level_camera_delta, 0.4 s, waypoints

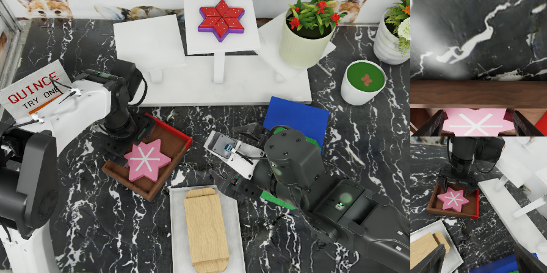R 35 633 280, -61 53 59, 49 -34 81, 83. L -170 810 365, 11 99 -7, 53 0 85, 79. Camera 836, -1 90 44, 100 1 0

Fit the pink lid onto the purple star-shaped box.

R500500500500500500502 L497505500499499499501
